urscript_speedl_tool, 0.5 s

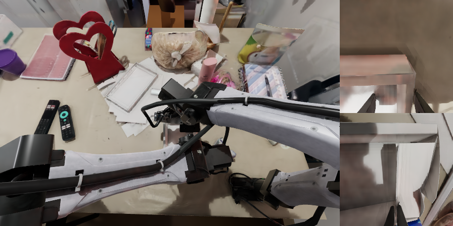R 59 501 178, 0 97 24, -1 -24 97, 2. L 42 534 15, 2 100 -2, 0 -2 -100, 47. Camera 550, -1 92 38, 100 1 0

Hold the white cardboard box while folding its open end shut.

speedl(in_tool([0.004, -0.002, -0.001, 0.01, -0.01, -0.01]), a=5) # right
rq_move(200) # right
speedl(in_tool([0.000, 0.000, 0.000, 0.00, 0.00, -0.01]), a=5) # left
rq_move(126) # left
